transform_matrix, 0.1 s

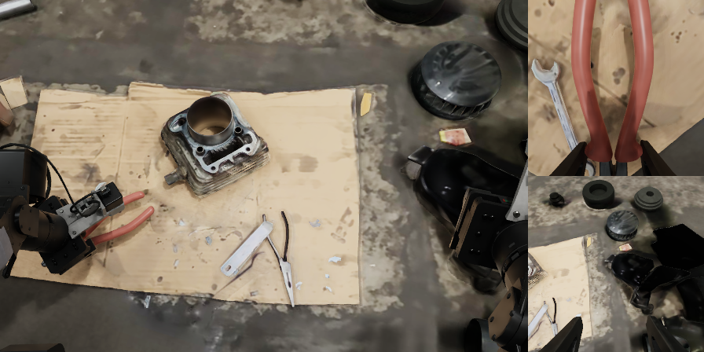R 331 -267 348, 74 4 -67, 6 -100 0, 61. L 217 279 56, 24 -8 -97, -61 -79 -8, 50. Camera 66 -79 868, 39 12 -91, 29 -96 0
right matrix: 0.673 0.055 0.738 0.331 0.039 -0.998 0.039 -0.267 0.739 0.002 -0.674 0.348; gripper: 0.061
left matrix: 0.760 -0.606 0.236 0.217 -0.606 -0.791 -0.083 0.279 0.237 -0.080 -0.968 0.056; gripper: 0.050

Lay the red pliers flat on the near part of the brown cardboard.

right matrix: 0.672 0.057 0.739 0.331 0.039 -0.998 0.041 -0.266 0.740 0.001 -0.673 0.348; gripper: 0.060
left matrix: 0.751 -0.621 0.225 0.213 -0.592 -0.784 -0.189 0.266 0.293 0.009 -0.956 0.037; gripper: 0.008
